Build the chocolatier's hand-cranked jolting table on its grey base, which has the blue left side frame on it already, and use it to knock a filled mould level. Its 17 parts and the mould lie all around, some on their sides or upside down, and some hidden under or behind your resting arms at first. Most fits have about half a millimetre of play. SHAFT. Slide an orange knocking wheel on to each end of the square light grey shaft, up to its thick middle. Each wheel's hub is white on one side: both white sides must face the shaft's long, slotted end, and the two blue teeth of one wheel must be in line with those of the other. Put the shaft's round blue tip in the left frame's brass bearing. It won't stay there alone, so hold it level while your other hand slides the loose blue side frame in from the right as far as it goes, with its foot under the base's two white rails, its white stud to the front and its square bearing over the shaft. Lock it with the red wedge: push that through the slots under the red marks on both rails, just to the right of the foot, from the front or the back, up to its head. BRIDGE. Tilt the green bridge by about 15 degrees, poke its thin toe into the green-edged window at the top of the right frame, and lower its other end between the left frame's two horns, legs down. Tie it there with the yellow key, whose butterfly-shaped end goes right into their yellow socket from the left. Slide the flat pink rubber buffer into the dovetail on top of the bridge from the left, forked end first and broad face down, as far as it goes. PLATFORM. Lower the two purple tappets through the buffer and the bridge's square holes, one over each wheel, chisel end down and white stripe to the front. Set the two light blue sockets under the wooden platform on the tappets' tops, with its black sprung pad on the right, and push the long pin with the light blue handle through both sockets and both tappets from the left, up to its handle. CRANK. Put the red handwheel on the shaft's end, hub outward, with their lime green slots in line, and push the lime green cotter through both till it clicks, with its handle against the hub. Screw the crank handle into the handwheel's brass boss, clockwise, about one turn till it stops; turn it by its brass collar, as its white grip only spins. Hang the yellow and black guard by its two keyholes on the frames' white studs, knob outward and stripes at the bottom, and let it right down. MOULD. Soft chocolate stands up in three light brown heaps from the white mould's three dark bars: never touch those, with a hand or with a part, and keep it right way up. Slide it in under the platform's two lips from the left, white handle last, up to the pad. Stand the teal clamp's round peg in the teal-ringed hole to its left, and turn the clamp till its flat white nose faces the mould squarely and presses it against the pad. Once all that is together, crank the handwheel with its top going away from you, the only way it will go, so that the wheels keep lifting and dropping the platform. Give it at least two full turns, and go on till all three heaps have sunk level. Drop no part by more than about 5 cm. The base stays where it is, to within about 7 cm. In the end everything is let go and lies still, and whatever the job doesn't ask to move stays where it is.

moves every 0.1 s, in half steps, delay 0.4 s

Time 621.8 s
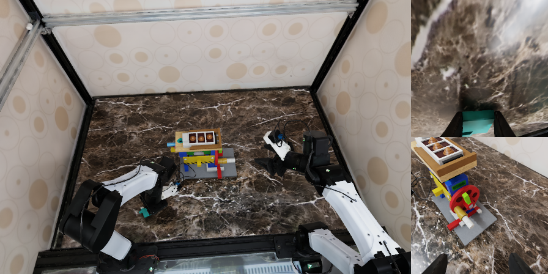C557 R547685351432552551560501580061 L448731315480597484559499419033

L514454501
L518440501
L520434499
L513448493
L507464490
L503478488
L505480492
L506482496
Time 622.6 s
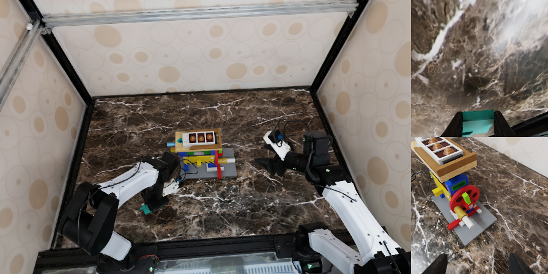C557 R547685351432552551560501580061 L451723316479597485558500419033

L508482497
L506484498
L504490498
L502496498
hold
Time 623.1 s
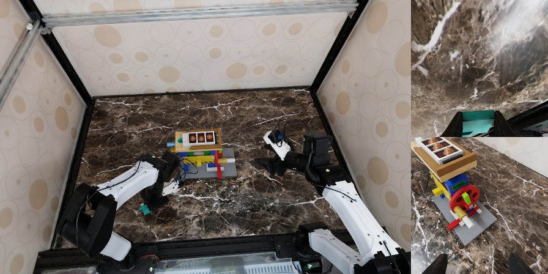C557 R547685351432552551560501580061 L451722315479596484559500419033

hold
hold
hold
L504472494498498494490
L507442486497494490490
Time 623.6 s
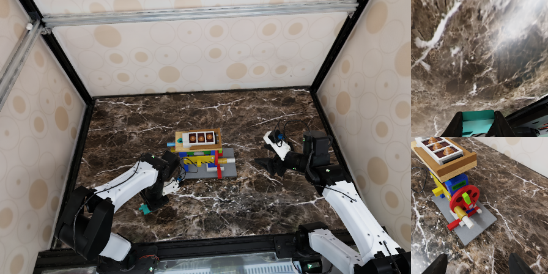C557 R547685351432552551560501580061 L451720315479596485559500419033

L534408478489494463490
L554390468478496440490
L576400475474504418490
L593414482473514404490
L602418501483522393490
L607408520496524385490
L599392541512522383490
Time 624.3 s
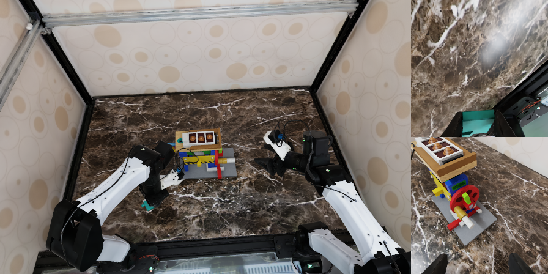C557 R547685351432552551560501580061 L458704315503598483560484422033

L593380553522520381490
L574366563536516382490
L559356570546512385490
L533364595558508394490
L514374619565506402490
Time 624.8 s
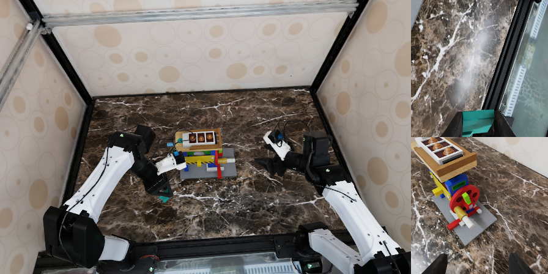C557 R547685351432552551560501580061 L473687320559578479532454417033

L493424634561506428490
L480468637558506450490
L474502616548504467490
L473516598544502477490
L487514569533502482490
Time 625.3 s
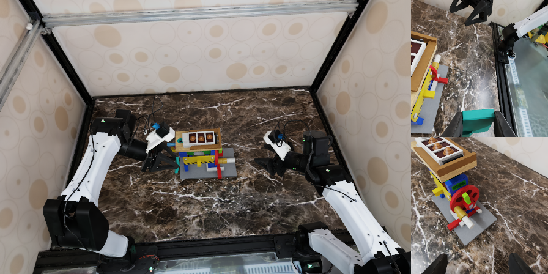C557 R547685351432552551560501580061 L477665339592539494506472404033

L501510550525500486490
L510504533519500487490
L514500525515500489490
L511502519509498491490
L509502513505500490490
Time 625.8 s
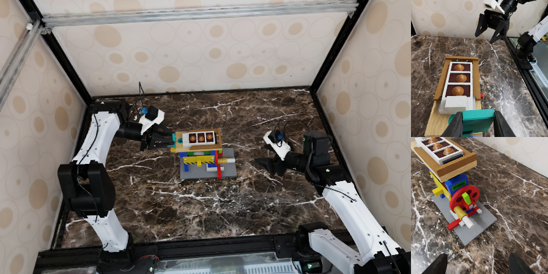C557 R547685351432552551560501580061 L473668356595530499501492400033

L505500508503498490490
L504498506503500490490
L504498506503500490490
L504496504503500490490
L504498504503500492490
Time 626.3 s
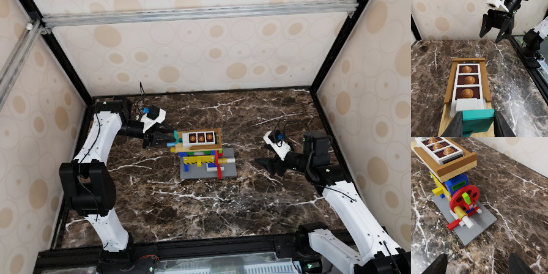C557 R547685351432552551560501580061 L474669359595530501502497400033

L502502504500500494490
L500502504
L500504502
L500504502
L500506502
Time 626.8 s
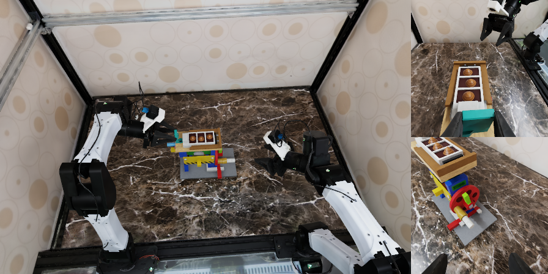C557 R547685351432552551560501580061 L475668359596526501502498400033

L500506502
L500506502
L500504502
hold
hold
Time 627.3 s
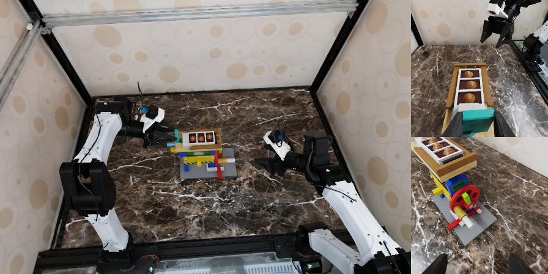C557 R547685351432552551560501580061 L475668359597525501502498400033

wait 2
L504504500498502502490
L508506499494504502490
L510508499494504502490
L512506499
L508500499
L506502498
L504502498
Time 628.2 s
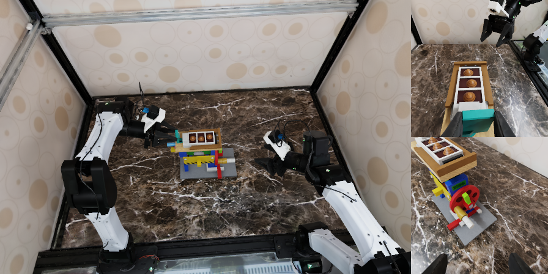C557 R547685351432552551560501580061 L476670360597525499501495400033

L504502498
L502498496
L502496496
L500496496
L500494496
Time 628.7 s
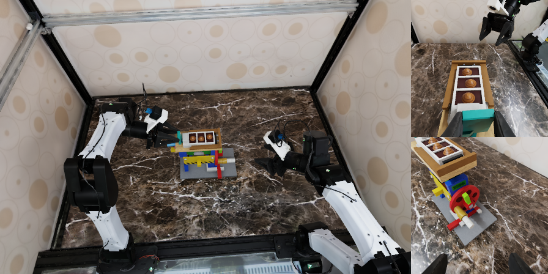C557 R547685351432552551560501580061 L477671360597525498500495400033

L500494496
L500494496
L500494496
L500494496
L500494496
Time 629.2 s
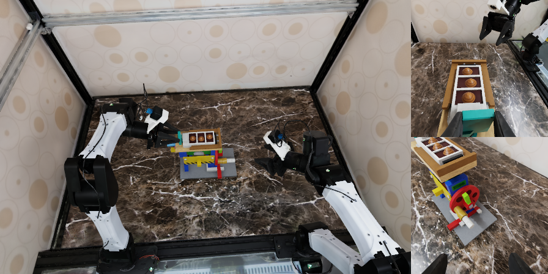C557 R547685351432552551560501580061 L477672360597525498500494400033

L500496498
hold
hold
hold
hold
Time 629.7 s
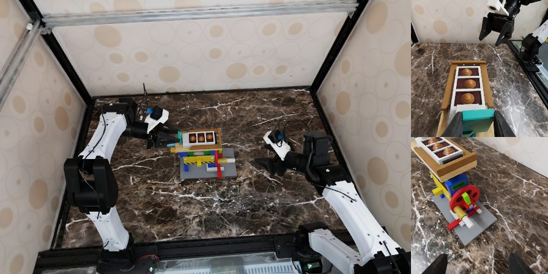C557 R547685351432552551560501580061 L477671359597525499500495400033

L500502500494504502490
L500500498486508501490
L500502500486506501490
L500512500486506499490
L500520496486504499490
L500518500490502499490
L500518504494502500490
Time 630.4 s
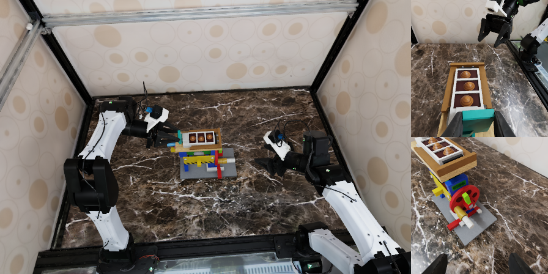C557 R547685351432552551560501580061 L477669360597526497498494400033

L500520504
L500524504
L500526504
L500528504494500500490
L500528506
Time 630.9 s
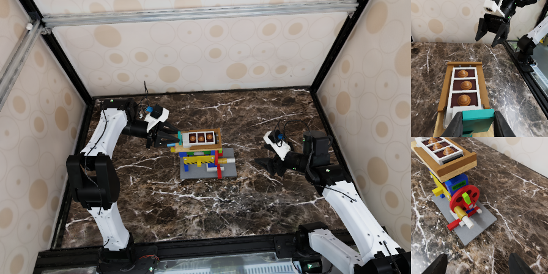C557 R547685351432552551560501580061 L477670359597526495497492400033

L499528508
L499522508
L499520508
L500520506
L500520506
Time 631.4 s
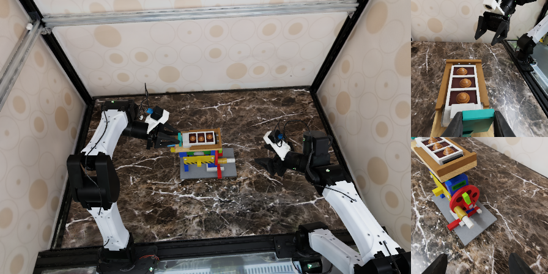C557 R547685351432552551560501580061 L477672358597526495497491400033

L500520506
L500520506
L500520506
L500518504
L500516504494500502490
L500500500500500500490
L500500500
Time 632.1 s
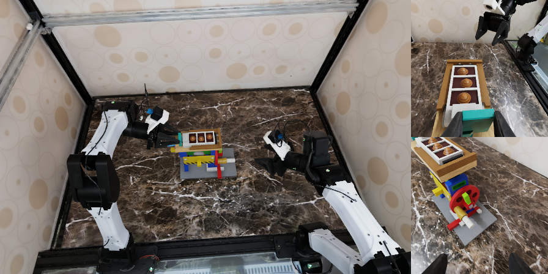C557 R547685351432552551560501580061 L477673359597525495497492400033

L500492500
L500492498
L500492498
L500492498502500500514
L500490500504500500511
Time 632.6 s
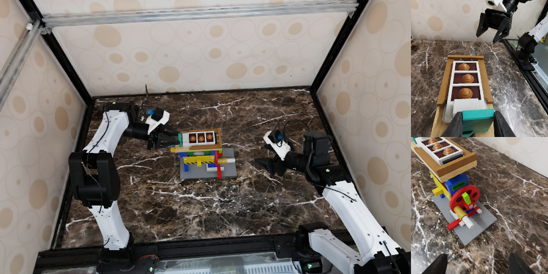C557 R547685351432552551560501580061 L477675359597525495497490401033

L492488499504500500510
L484486499
L476484500
L470482502
L468482502
L470482498
L476482492496496500500
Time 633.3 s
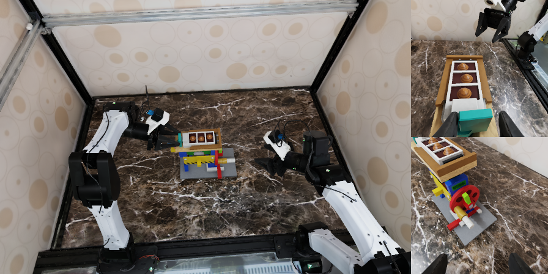C557 R547685351432552551560501580061 L477674359596526494496492400044

L482482493496496500500
L488482493494496500500
L493482491494498500500
L493482491
L493482491
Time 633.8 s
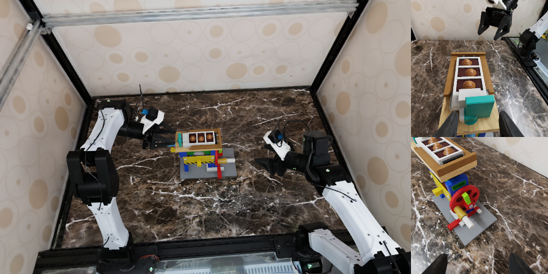C557 R547685351432552551560501580061 L472674360596526496498494400044

L493482491494498500500
L495482492494498500500
L497482490494498500500
L499484488492500499500
L501486486492500499500
L499488486492500499500
L499490486490500499500
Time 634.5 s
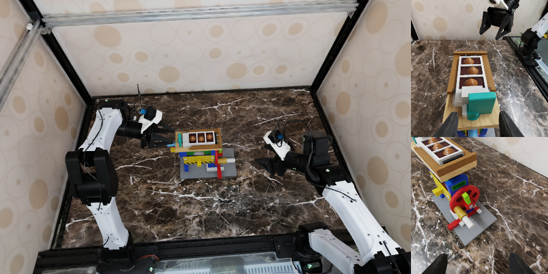C557 R547685351432552551560501580061 L472674361596526498499495400044

L501492486490500499500
L501492486488500499500
L501494486488500499500
L501496486488500499500
L501496486486500499500
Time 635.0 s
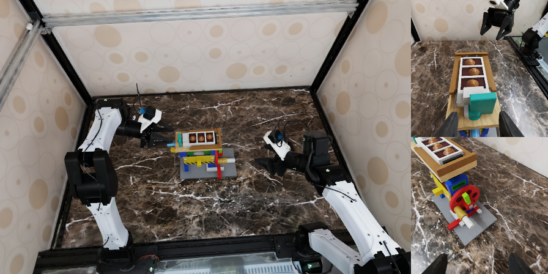C557 R547685351432552551560501580061 L471673361596526498499497400043

L501496486486500499500
L501496486486500499500
L501496488486500499500
L501498486486500499500
L501496486486500499500
L501496486486500499500
L501496486486500499500
L501496488486500499500
L503494484484494501500
L503490480484486503500
L505488480484476505500
L504490496497472510500
L504496522511466513495
L503500540515460515495
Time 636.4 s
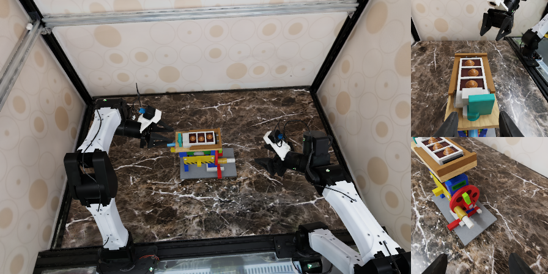C557 R547685351432552551560501580061 L471672358596526498501489401043

L505502548515454517495
L506492555517450519500
L506482559519448519495
L504476562519444519500
L502474564519442519495
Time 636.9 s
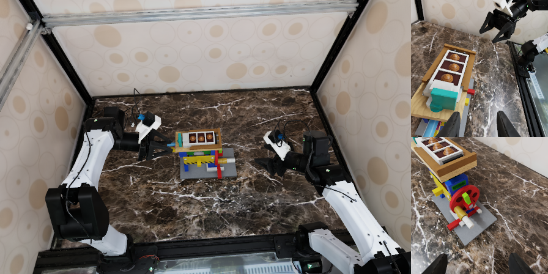C557 R547685351432552551560501580061 L472670347593535512522473406038

L502472564519440519500
L501470566519440517500
L499468566521438517500
L499466568521436516495
L499462568521436514495
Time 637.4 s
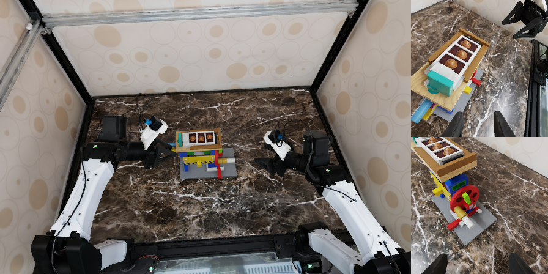C557 R547685351432552551560501580061 L473671344579552532551472419032

L501460570523434514494
L501456570523434512500
L503448570523432510500
L505438573526432508500
L509442575526432506500
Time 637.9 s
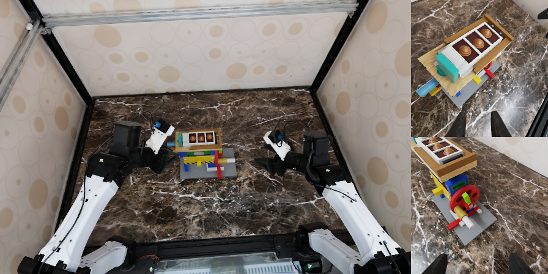C557 R547685351432552551560501580061 L474673342556568547577478440026

L511454573524432506500
L513460571522430506500
L517460569522432504500
L521462568524432502500
L524468564524432502500
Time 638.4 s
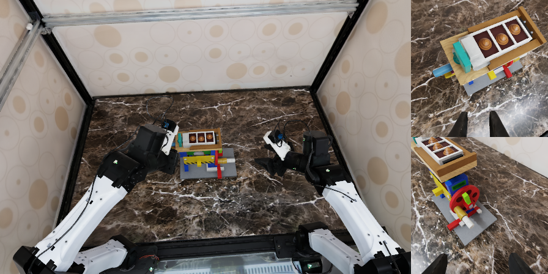C557 R547685351432552551560501580061 L474673342527578557594492467024

L524468560526448496500
L524468558529464490500
L522468554529478484500
L530466556531486482500
L538466559531490480500
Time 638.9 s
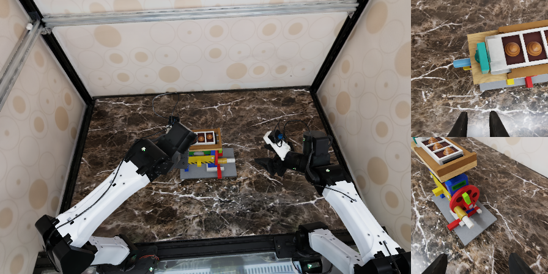C557 R547685351432552551560501580061 L475673344495582557600507498024

L542466561533492480500
L544466559531494480500
L544470553527496480500
L541470547525498480500
L537472539521500481500
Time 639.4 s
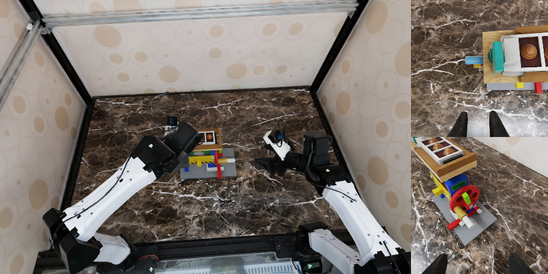C557 R547685351432552551560501580061 L472673344488581557599510506024

L532476530519502483500
L528480526515502485500
L523486520511502487500
L517490513509502491500
L511494509504502494500
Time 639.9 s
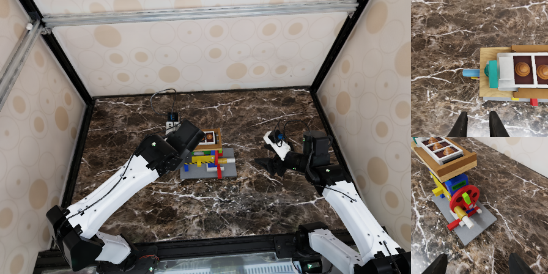C557 R547685351432552551560501580061 L474671348489577563599506509024

L506498502
hold
L500504498
L500504496
L500504496
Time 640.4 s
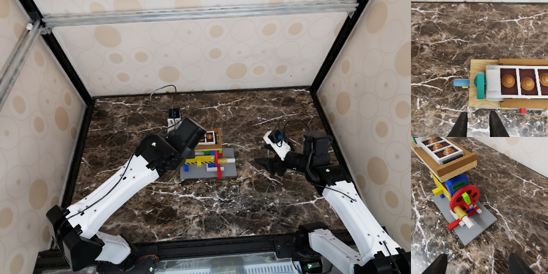C557 R547685351432552551560501580061 L477669351494574567600500509024

L500504496
L500504496
L500504496
L498504496
L498504498
L498508502
L498510506502500502500
L497514510
